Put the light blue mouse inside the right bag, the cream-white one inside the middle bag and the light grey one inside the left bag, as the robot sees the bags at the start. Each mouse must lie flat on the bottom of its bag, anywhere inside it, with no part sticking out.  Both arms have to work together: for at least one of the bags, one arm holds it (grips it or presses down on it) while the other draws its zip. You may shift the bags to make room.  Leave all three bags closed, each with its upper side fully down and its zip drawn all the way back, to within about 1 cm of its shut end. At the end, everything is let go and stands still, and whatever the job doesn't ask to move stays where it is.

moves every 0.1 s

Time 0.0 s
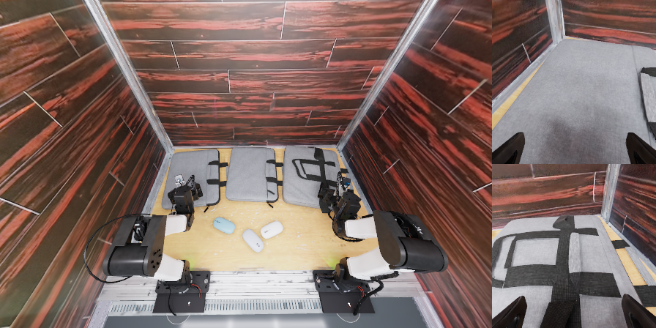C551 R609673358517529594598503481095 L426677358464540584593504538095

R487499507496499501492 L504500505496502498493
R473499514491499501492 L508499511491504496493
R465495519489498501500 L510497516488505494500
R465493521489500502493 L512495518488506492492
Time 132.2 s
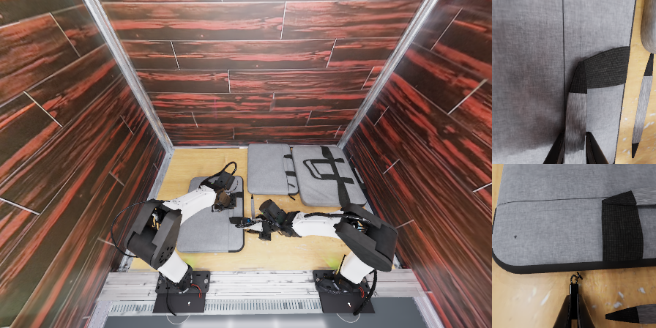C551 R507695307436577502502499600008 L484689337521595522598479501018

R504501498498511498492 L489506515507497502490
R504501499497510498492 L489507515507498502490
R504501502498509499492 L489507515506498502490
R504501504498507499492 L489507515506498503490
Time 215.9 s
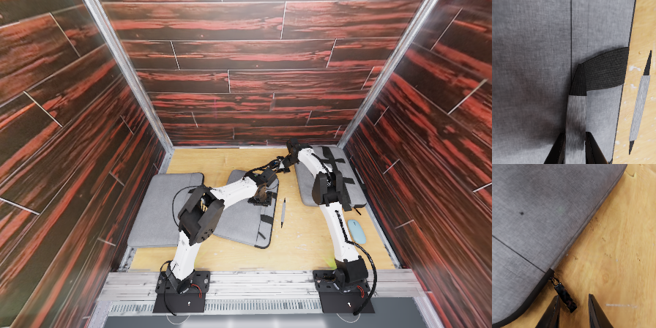C551 R539694394436577502464467587030 L525689339525596511594478475017

R499502500 L497504503
R499496501 L497504503
R500497500 L497504503
L497504503
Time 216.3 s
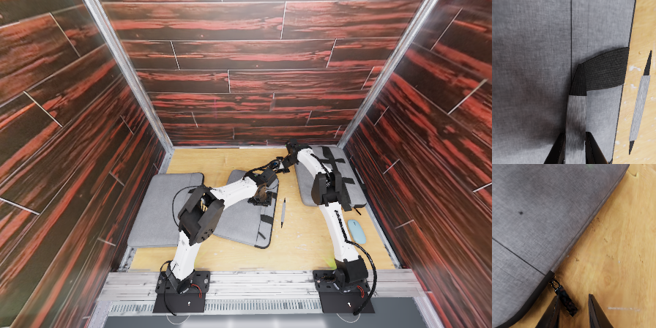C551 R539695394436576502464468587030 L525689339525596511594478475017

L497504503
L497504503
L497504503
L497504503
L497504503
R502497499500501500496 L496506501
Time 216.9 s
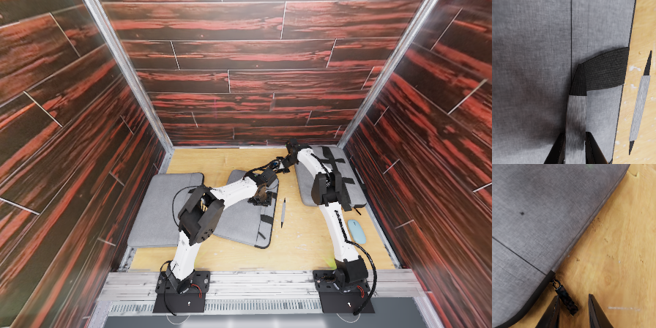C551 R539695394436577501464468587029 L525689339525596511594478475017

R503496497 L496509500
R504497494500500500490 L496509500
R505495494500500500492 L496509500
R506496494500501499489 L496509500
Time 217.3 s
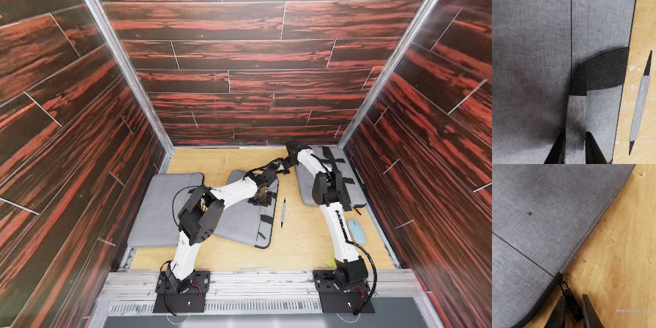C551 R539696392436577500463469588019 L525689339525596511594479475017

R506497494500501499493 L496509500
R504497495501500499495 L496508500
R503497498502500499486 L496509500
R503498499501500499487 L496509500
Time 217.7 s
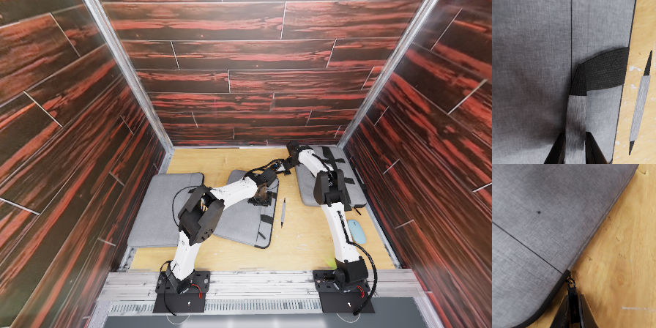C551 R541696391436577500464470588012 L525689339525596511594479475017

R502499499501500499489 L496509500
R502498500501500500489 L496508500
R502498500502500500489 L496509500
R502498500 L496509500
R502499500 L496508500
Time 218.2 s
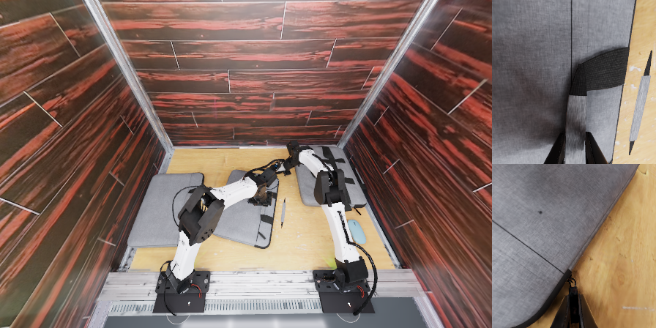C551 R541696390436577500464470588011 L525689339525596511595479475017

R502498500 L496509500
L496509500
L496509500
L496509500
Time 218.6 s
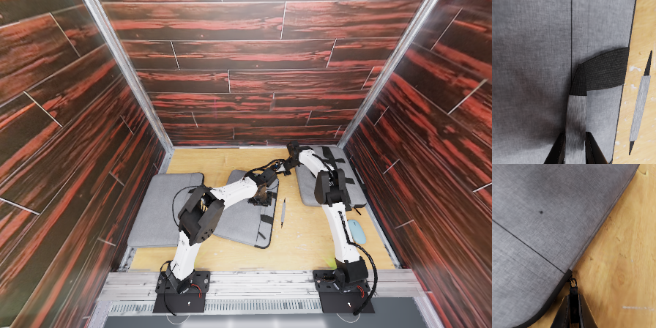C551 R541696390436577500464469588011 L525689339525596511595479475017

L496509500
L496508500
L496509500
L496509500
R507497503495505499490 L496508500
R514496505491511499490 L496508500
R517496502487516499490 L496509500
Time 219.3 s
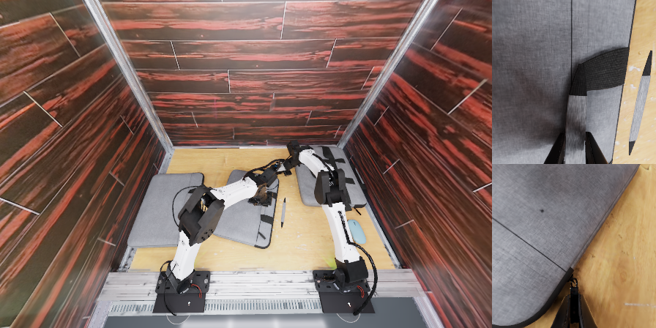C551 R542696390438578500465473590011 L526689339525596511594479475017

R518497500484520500490 L495509500
R520497499483521501490 L495509500
R523498499483521500490 L495509500
R524498500486518499490 L495509500
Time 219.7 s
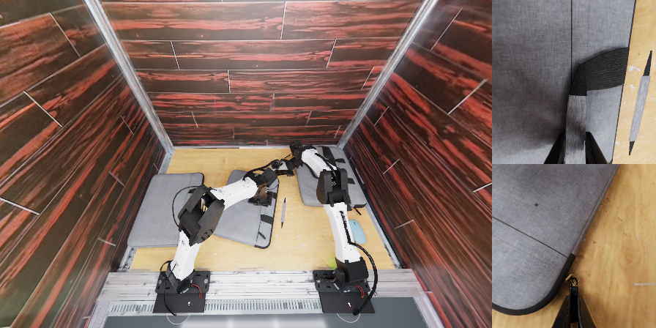C551 R546696389438579498478485596009 L526689339525596511594479475017

R525498500489514497491 L495509500
R525498499491512496491 L495509500
R527499497492511495491 L495509500
R527499493493510494491 L495509500
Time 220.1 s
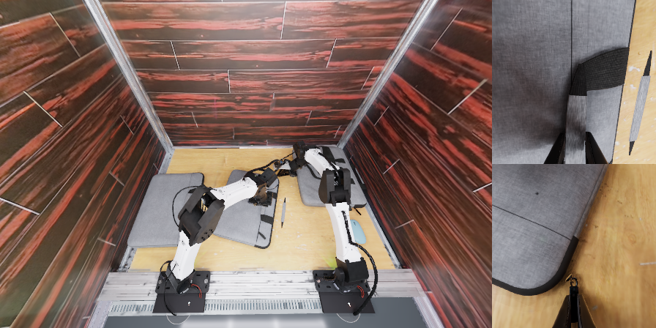C551 R550696388439579497485492599009 L526689339525596511594479475017

R527499491493510493492 L495509500
R524499488494510493492 L495509500
R521499487495509493492 L495509500
R519499485496509493492 L495509500
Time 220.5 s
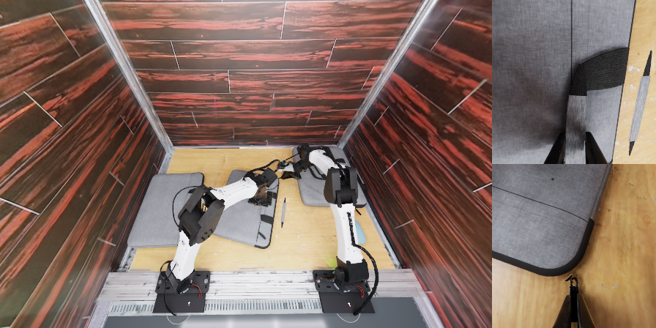C551 R555696383441581496490497599008 L526689339525596511594479475017

R515499485497508494492 L495509500
R512499484498509494492 L495509500
R510499484498509495492 L495509500
R506499485498511495492 L495509500
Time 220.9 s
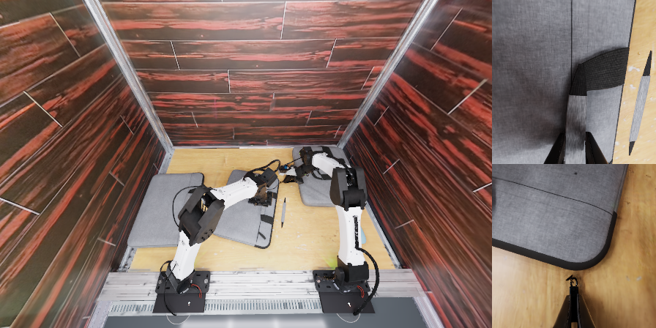C551 R557696376442582498494499600008 L526689339525596512594479475017

R503499487498512495492 L495509500
R499499485498515495492 L494509500
R497499484498518496492 L494509500
R496499481498521498492 L494509500
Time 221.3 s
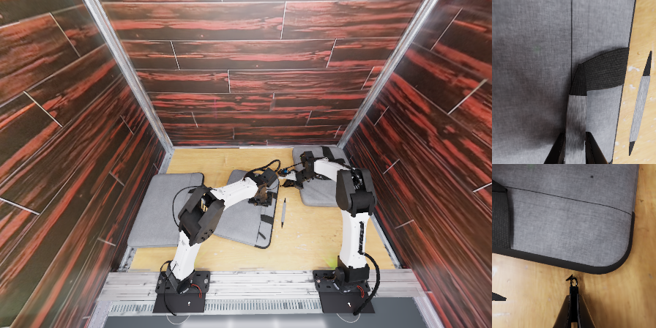C551 R555696369443582504505499600008 L526689339525596512594479475017

R494499480498522500492 L494509500
R494499479499519502492 L494509500
R495498479499515505492 L494509500
R494499479500511508492 L494509501
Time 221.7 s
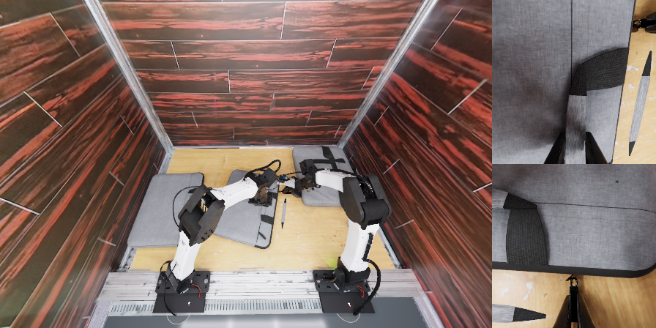C551 R553696359443581512518499598008 L526689339525596512594478474017

R493499478500508510492 L493509501
R490498477501505514492 L492509501
R487498475501503516492 L492509501
R486498473501502519492 L492509501
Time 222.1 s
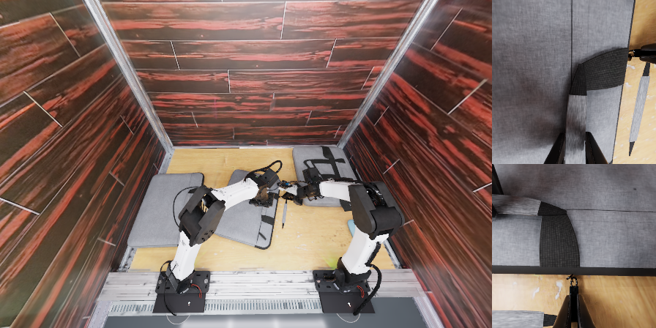C551 R552696351437575518524497597008 L527689338526596512594478473017

R485498471501501519492 L492509501
R485498470500500518492 L492509501
R485498469499499516492 L491509501
R484498468498498513492 L491509501
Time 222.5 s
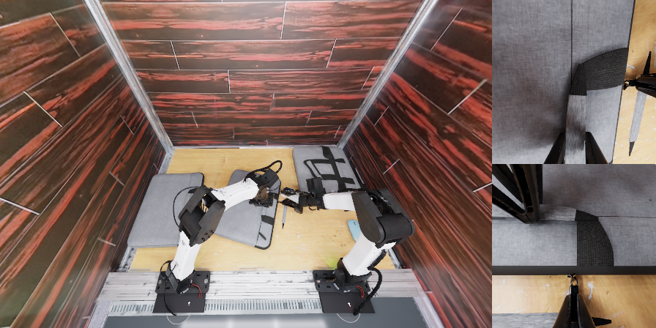C551 R550695344429567522526495596008 L527689338526596512594478473017

R485499466497499509492 L491509501
R485499464496498507492 L491509501
R484499462495498506492 L491509501
R484500462494498505492 L491509501
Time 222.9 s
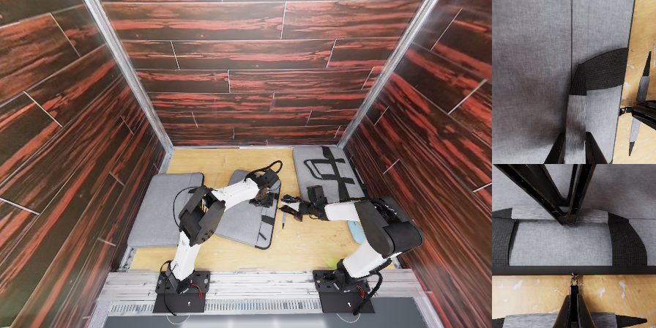C551 R547695334427564524527495596008 L527689338526596512594478473017

R485500461493498504492 L491509501
R485501460493498502492 L491509501
R485501460492499499492 L491509502
R485501460491500496492 L491509502
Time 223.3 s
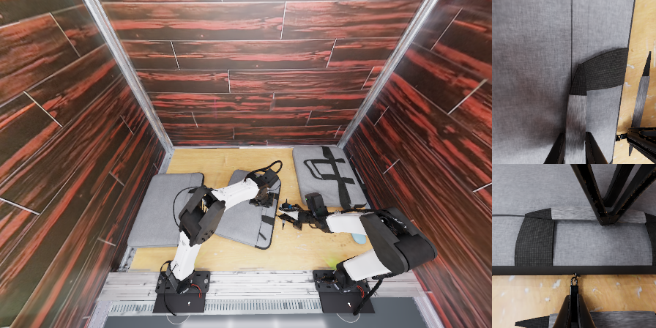C551 R545695324428565523527495596008 L527689338526596512594478473017

R486501461491501493492 L491509501
R487502461490503492492 L491509502
R488502463490505491492 L491509502
R489502466491508492492 L491509502
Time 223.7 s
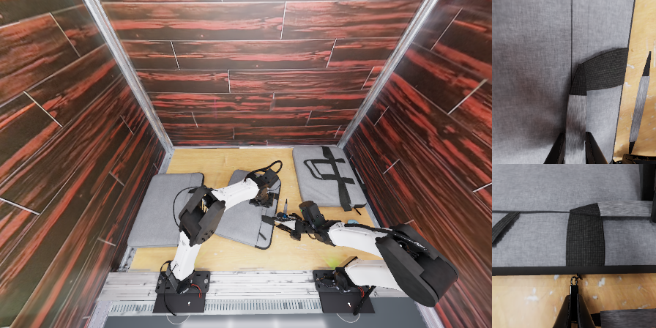C551 R541695312436574521527497596008 L527689338526596512594478473017

R491502472491511492492 L491509502
R493502478492512494492 L491509502
R496502488493511496492 L491509502
R496502490494510497492 L491509502
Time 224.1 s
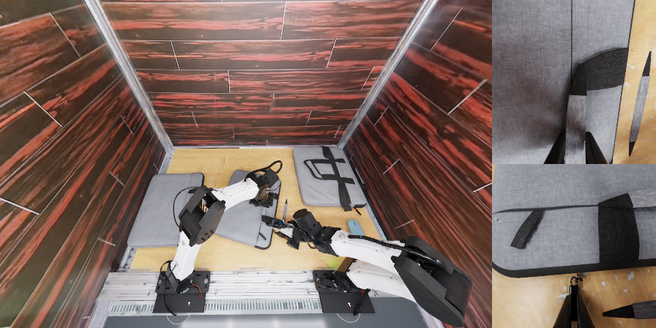C551 R540695305442579522533498594008 L527689338526596512594478473017

R495501491494508497492 L491509502
R495502489494507497492 L491509502
R495501489495507498492 L491509502
R495501489495507498492 L491509502
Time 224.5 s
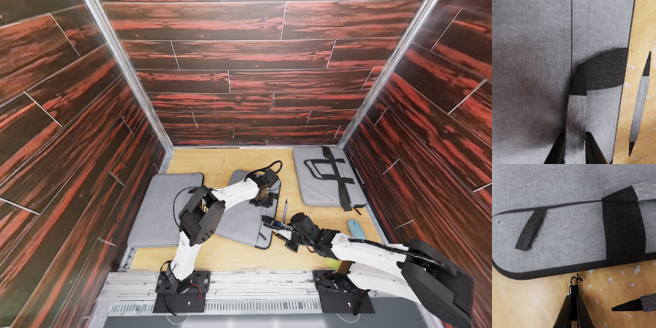C551 R539696303447581525540498592008 L527689338526596512594478473017

R495501488494506497492 L491509502
R495501490495506498492 L491509502
R495501493495504499492 L491509501
R496501496496503499492 L491509502
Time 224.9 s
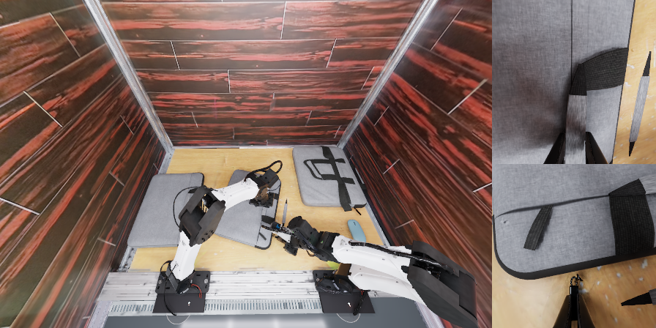C551 R539696301450582526544498590008 L527689338526596512594478473017

R496501497496502500492 L491509502
R496501497496501500492 L491509502
R496501497496501500492 L491509501
R496501497496501500492 L491509502
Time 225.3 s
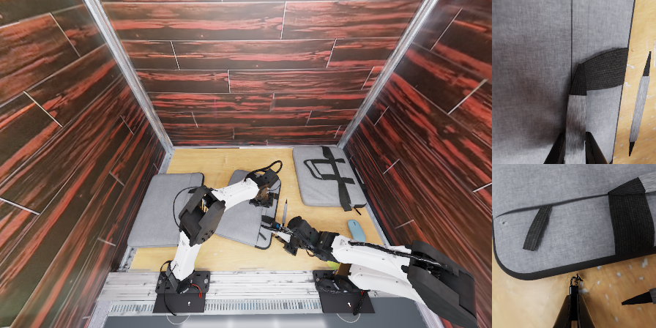C551 R539696301451583526545499589008 L527689338526596512594478473017

R496501497497500500492 L491509502
R497501497 L491509502
R497501497 L491509502
R497501497 L491509502
R497501497 L491509502
R497501497 L491509501
R497501497 L491509502
R496501489497503500492 L491509502
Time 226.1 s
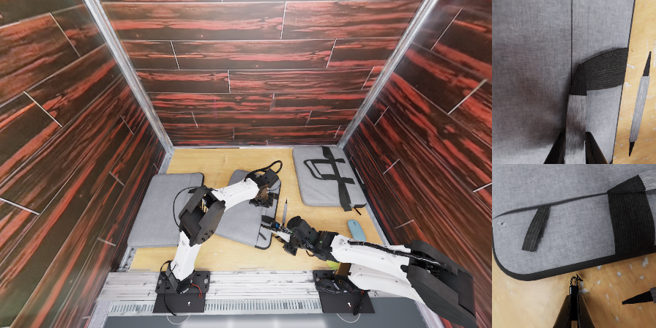C551 R539696300452584526547499588008 L527689338526596512594478473017

R496501480496508498492 L491509502
R496501475496510498492 L491509501
R497501476495510498492 L491509502
R497501481496512499492 L491509502
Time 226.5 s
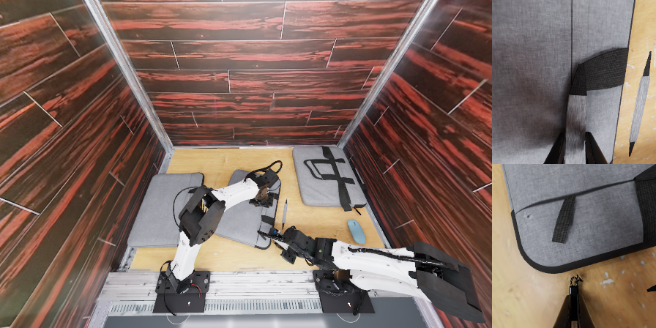C551 R537696294455585527551499586008 L527689338526596512594478473017

R497501483496513499492 L491509502
R495501484496514499492 L491509501
R494501486496515498492 L491509501
R492501488496515498492 L491509501
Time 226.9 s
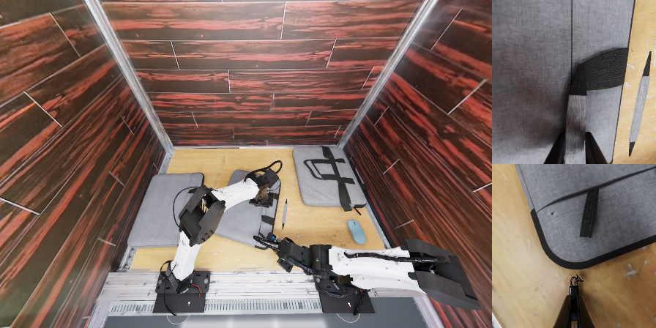C551 R534696287459586530558499582008 L527689338526596512594478473017

R490501490496515498492 L491509501
R488501492496514499492 L491509501
R487500494497513499492 L491509501
R486500497497512500492 L491509501
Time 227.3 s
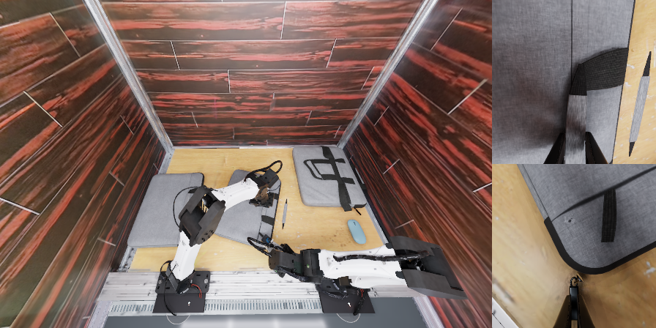C551 R529696284465588532567499574008 L527689338526596512594478473017

R484500499498511500492 L491509502
R484500502498509501492 L491509502
R483500505499508501492 L491509501
R484500507499507502492 L491509501
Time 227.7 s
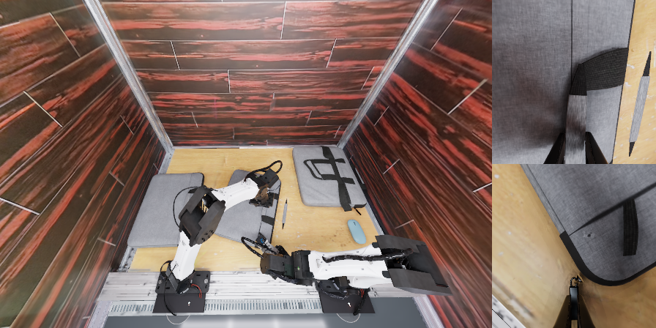C551 R524696283468589533570500571008 L527689338526596512594478473017

R484500510499507502492 L491509501
R485500511500507502492 L491509501
R484500511500506502492 L491509501
R484500511500506502492 L491509501
